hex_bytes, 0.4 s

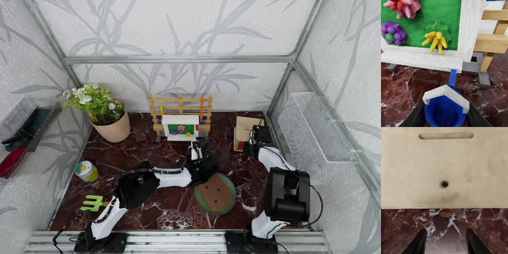R 296 806 507, 9 84 54, 98 0 -17, 47. L 4 814 508, -20 28 94, 98 2 20, 45. Camera 898, -1 78 63, 100 1 0

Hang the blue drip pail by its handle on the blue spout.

8008008008008008007E27F980A801800800800FFF
